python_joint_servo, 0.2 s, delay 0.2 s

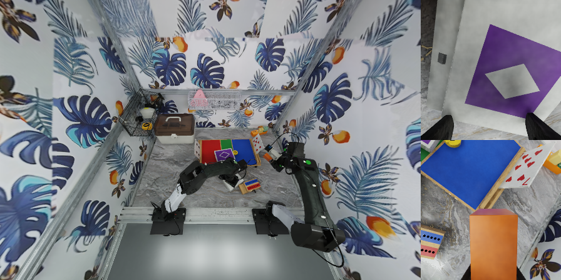R joints -10 58 64 -62 -10 -50, 256 -319 239, 56 7 -83, 58 -74 33, 29. L joints -62 125 97 -62 0 -28, 195 -65 45, 0 0 -100, -56 -83 0, 73. Camera -122 62 899, 63 0 -78, 0 -100 1
right.servo_j([-0.173, 1.019, 1.114, -1.075, -0.167, -0.870])
right.gripper.move(0.029)
left.servo_j([-1.085, 2.178, 1.698, -1.085, -0.001, -0.490])
left.gripper.move(0.073)

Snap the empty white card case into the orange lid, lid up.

right.gripper.move(0.000)
left.servo_j([-1.092, 2.179, 1.699, -1.091, -0.001, -0.496])
left.gripper.move(0.074)
